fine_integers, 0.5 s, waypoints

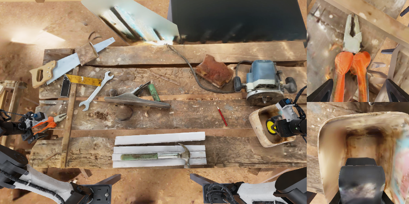R 280 -527 118, 16 7 -98, 21 -98 -4, 40. L 301 547 29, 18 -44 -88, -88 -46 5, 85. Camera 161 16 924, 28 0 -96, -1 -100 0
28014,-52685,11795,-30576,-3136,-2561,3960,30143,54705,2873,23992,-14279,5569,8542

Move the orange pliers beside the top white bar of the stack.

28304,-52712,6184,-30850,-2901,-3025,0,31298,54985,785,24215,-14786,5746,8412
